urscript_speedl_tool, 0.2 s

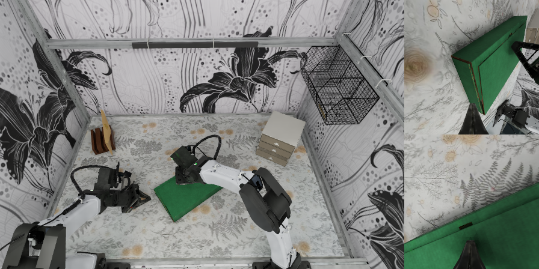R -79 850 463, -29 88 38, 96 24 18, 0. L -214 841 364, 69 67 28, 63 -74 24, 0. Camera 910, 0 78 63, 100 0 0

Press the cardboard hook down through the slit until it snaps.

speedl(in_tool([-0.016, 0.158, -0.138, -0.02, -0.03, 0.00]), a=5) # right
rq_move(255) # right
speedl(in_tool([0.010, 0.013, -0.127, -0.01, -0.01, 0.02]), a=5) # left
rq_move(255) # left
